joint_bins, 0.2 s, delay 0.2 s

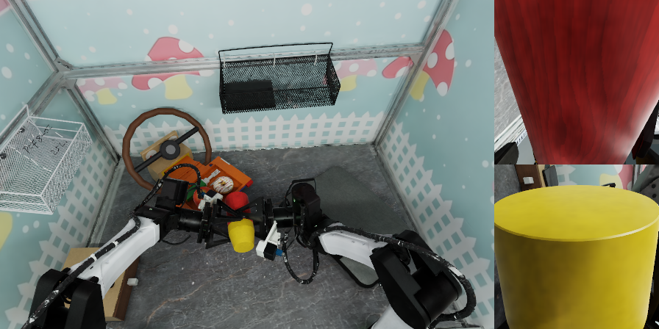R joints 29 98 48 37 -59 -95, 299 23 200, 3 99 -11, 11 11 99, 70. L joints -19 91 61 -26 70 -48, 275 48 207, -10 -96 -28, 18 -29 94, 90. Camera -50 1 861, 64 0 -77, -4 -100 -3

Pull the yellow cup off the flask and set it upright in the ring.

128 128 128 128 128 128 77 129 128 127 130 129 127 254
